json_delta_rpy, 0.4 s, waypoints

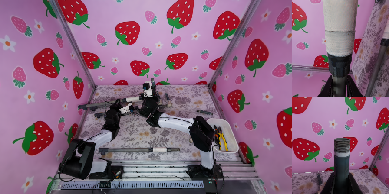R 412 5 333, 95 -30 10, -32 -93 20, 21. L 402 244 206, 100 -1 -8, -8 -18 -98, 21. Camera -133 45 894, 64 1 -77, -1 -100 -2

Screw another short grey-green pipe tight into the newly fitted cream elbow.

{"right": {"position": {"x": -1.0, "y": 0.5, "z": -0.5}, "rotation": {"roll": -0.1, "pitch": -0.1, "yaw": 0.3}, "grip": 0.45}, "left": {"position": {"x": 1.2, "y": 0.2, "z": -0.4}, "rotation": {"roll": -0.4, "pitch": 0.4, "yaw": -0.2}, "grip": 0.00}}
